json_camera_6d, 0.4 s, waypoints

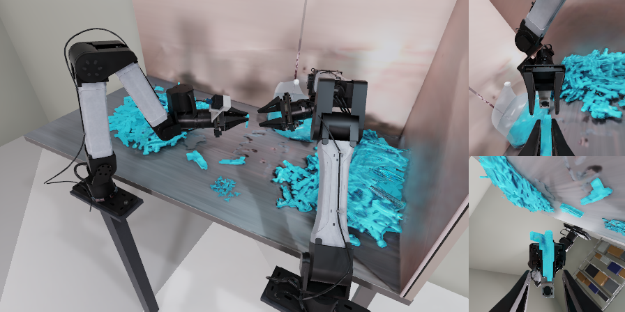R 85 -116 859, -95 15 29, 6 95 -29, 42. L 30 -116 839, 100 -5 4, 5 96 -28, 14. Camera 602, 0 -79 -62
{"right": {"position": [0.085, -0.116, 0.859], "rotation": [0.321, 0.257, 0.912, 0.062, 0.955, -0.291], "gripper": 0.042}, "left": {"position": [0.030, -0.116, 0.839], "rotation": [0.023, -0.284, -0.959, 0.054, 0.958, -0.282], "gripper": 0.014}}

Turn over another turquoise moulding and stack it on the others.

{"right": {"position": [0.068, -0.110, 0.864], "rotation": [0.325, 0.245, 0.913, 0.067, 0.958, -0.280], "gripper": 0.043}, "left": {"position": [0.030, -0.116, 0.839], "rotation": [0.023, -0.284, -0.959, 0.054, 0.958, -0.282], "gripper": 0.009}}
